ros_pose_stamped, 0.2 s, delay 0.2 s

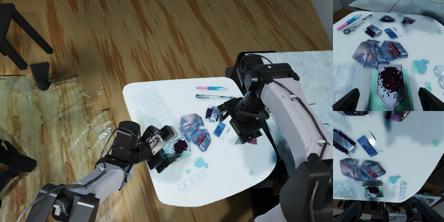R 294 -236 148, -5 17 -98, -97 -25 0, 79. L 315 -58 63, 19 -83 -53, -97 -24 2, 87. Camera 69 11 816, 44 -10 -89, -22 -98 0
right_pose: {position: {x: 0.2941, y: -0.2364, z: 0.1478}, orientation: {x: -0.789, y: 0.608, z: 0.073, w: 0.053}}
right_gripper: {position: 0.0792}
left_pose: {position: {x: 0.3147, y: -0.0578, z: 0.0634}, orientation: {x: 0.692, y: -0.535, z: 0.376, w: 0.307}}
left_gripper: {position: 0.0873}

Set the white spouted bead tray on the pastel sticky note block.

right_pose: {position: {x: 0.2942, y: -0.2364, z: 0.1479}, orientation: {x: -0.789, y: 0.608, z: 0.072, w: 0.054}}
right_gripper: {position: 0.0802}
left_pose: {position: {x: 0.3051, y: -0.0220, z: 0.1165}, orientation: {x: 0.682, y: -0.539, z: 0.384, w: 0.311}}
left_gripper: {position: 0.0877}
